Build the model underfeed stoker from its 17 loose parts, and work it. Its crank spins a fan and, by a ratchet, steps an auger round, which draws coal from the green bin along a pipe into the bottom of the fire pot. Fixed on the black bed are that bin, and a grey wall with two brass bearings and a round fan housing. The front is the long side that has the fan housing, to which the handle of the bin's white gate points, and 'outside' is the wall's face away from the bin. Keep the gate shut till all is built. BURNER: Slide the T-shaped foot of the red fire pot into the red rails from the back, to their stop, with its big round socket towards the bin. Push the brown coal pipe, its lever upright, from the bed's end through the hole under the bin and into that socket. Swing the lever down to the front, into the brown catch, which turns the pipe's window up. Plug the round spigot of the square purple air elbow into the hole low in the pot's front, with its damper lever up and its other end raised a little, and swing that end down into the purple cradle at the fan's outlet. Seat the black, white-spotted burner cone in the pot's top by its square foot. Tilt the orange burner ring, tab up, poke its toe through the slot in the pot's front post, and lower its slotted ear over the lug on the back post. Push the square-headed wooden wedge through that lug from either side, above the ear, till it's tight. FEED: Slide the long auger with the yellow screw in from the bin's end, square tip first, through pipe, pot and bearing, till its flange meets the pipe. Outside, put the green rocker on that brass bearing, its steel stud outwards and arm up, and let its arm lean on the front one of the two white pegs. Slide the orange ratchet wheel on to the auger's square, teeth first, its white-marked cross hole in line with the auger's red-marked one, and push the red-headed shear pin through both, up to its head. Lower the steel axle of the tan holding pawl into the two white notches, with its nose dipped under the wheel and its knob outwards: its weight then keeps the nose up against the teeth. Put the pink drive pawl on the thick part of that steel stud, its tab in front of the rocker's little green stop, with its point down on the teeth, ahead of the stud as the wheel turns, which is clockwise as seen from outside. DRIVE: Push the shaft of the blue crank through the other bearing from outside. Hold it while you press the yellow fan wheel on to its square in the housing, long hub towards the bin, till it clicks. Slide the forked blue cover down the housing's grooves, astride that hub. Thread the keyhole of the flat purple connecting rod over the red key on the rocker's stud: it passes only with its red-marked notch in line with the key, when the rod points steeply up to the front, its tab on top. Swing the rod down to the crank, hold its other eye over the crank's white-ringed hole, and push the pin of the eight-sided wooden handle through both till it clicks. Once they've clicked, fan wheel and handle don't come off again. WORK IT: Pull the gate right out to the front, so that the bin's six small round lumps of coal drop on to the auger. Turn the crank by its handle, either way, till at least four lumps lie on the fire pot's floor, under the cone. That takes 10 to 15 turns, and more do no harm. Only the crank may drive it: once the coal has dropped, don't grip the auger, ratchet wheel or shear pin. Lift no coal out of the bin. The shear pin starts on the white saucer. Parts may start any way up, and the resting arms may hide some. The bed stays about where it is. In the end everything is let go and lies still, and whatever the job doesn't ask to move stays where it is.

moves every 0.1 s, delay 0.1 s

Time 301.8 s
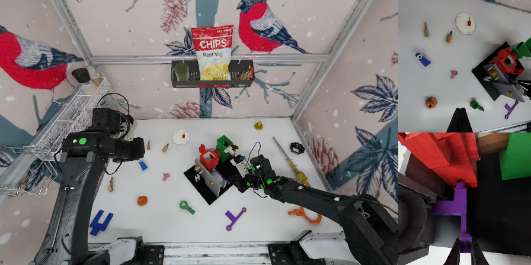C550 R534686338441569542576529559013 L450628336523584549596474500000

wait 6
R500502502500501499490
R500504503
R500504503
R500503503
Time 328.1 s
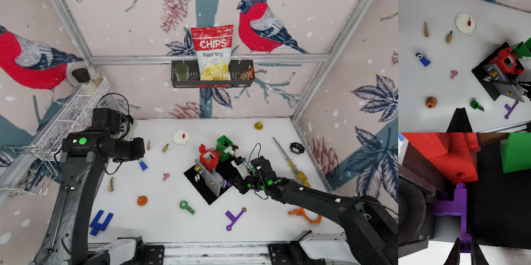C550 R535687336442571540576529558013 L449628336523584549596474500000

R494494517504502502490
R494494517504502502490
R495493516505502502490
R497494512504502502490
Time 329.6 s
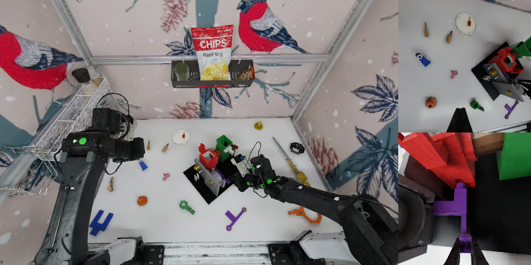C550 R534684340441567546577527558013 L449628336523584549596474500000

R501509492495498498490
R500509490495497499490
R500510489494496499490
R500510489494496499490
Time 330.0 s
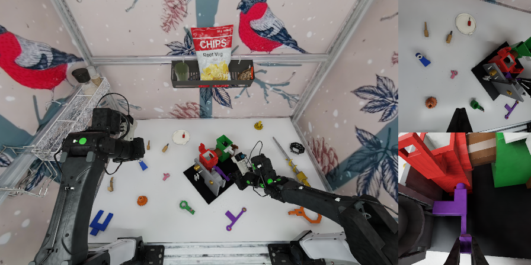C550 R535684341442567547578527557013 L449628336523584549596474500000

R500510489494496499490
R499514486492495498490
R499517483491494498490
R498520481490493498490
R499520481490493498490
R499520481490493498490
R498520481490493498490
R499515485492495498490
R500509489494497499490
R500509489494497499490
R500510489494497499490
R500510489494496499490
R500510489494496499490
R500510489494496499490
R499510489494496499490
R499510488494496499490
R499510489494497498490
R499510489494497498490
R500510489494497498490
R500510489494497498490
R499510489494497498490
R499510489494497498490
R499510489494497498490
R500510489494497498490
R500510489494497498490
R500510489495497499490
R500510489495497499490
R500510487495497499490
R500509485495498499490
R500509483495498499490
R502510482496499500490
R502511482496498499490
R501514482495498499490
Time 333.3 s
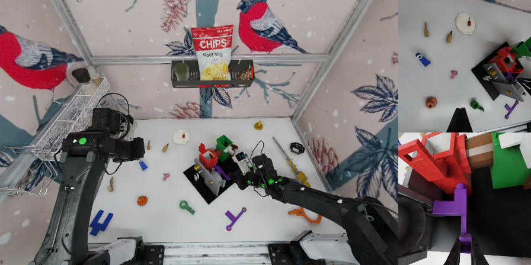C550 R535682341442565549578527556013 L449628336523584549596474500000

R500516483494497498490
R500517482493497498490
R500517482493496498490
R500517482493496498490
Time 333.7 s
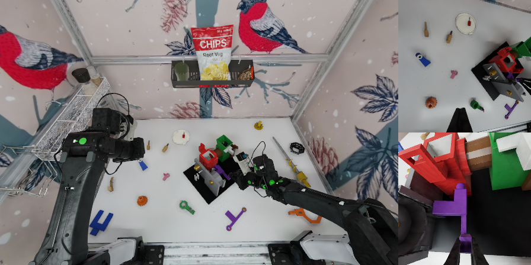C550 R535682341442565550578527556013 L449628336523584549596474500000

R500517482493496498490
R500517482493496498490
R500517482493497498490
R500516483493497498490
R500515484494497498490
R500514484494497498490
R500514484494497498490
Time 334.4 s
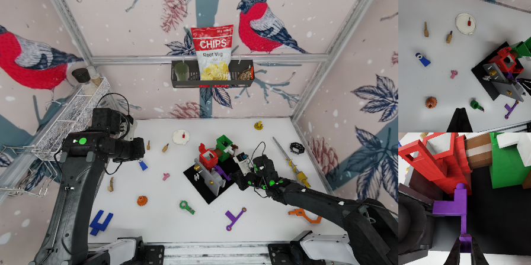C550 R536682341442565550578527556013 L449628336523584549596474500000

R500514484494497498490
R499514484494496498490
R499514484494496498490
R499514485494496498490
R499514485494496498490
R499514484494496498490
R499514485494496498490
R500514485494496498490
R500500500500500500490
hold
hold
R500502498
R500502498
R500501499500500500490
R500500500
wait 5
R499501499
R499503499499499500490
R498506497498498499490
R497509496497498499490
R497509496497498499490
R496512494496497498490
R496514493495497498490
R495515493495497498490
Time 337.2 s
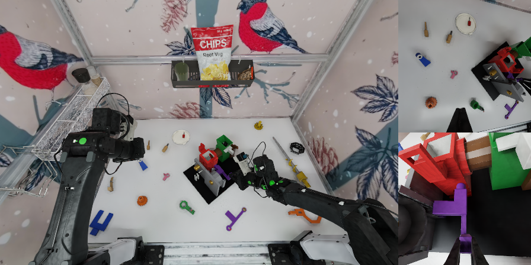C550 R535682341442564550578527556013 L449628336523584549596474500000

R495515492494496498490
R495515492494496498490
R496513492495496498490
R496512493495497498490
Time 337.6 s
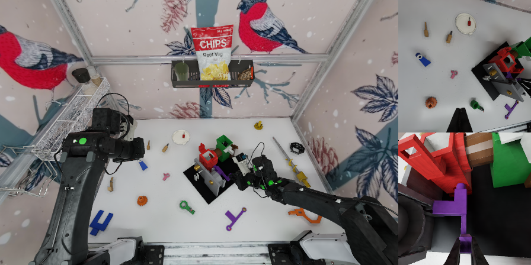C550 R535684341442565549578528556013 L449628336523584549596474500000

R496510493496497498490
R496510493496497498490
R496510493496497498490
R496510493496497498490
R496510493496497498490
R497508494496497498490
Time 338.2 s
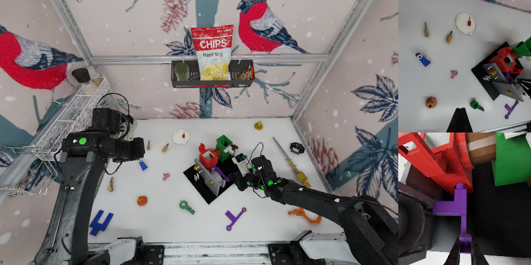C550 R534685339441566546577529557013 L449628336523584549596474500000

R501506498498499498490
R503504499
R504505499
R504505498
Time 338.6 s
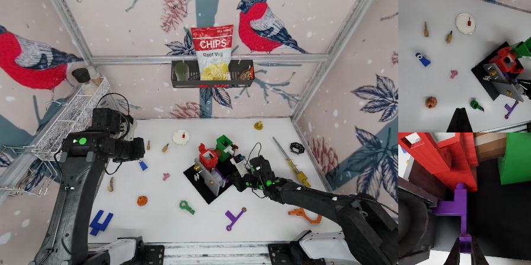C550 R533685339440566545576529558013 L449628336523584549596474500000

R504505498
R504505499
R504505499
R504505499
R504505499
R504505499
R504505499
R503505499
R503504499
R502502499
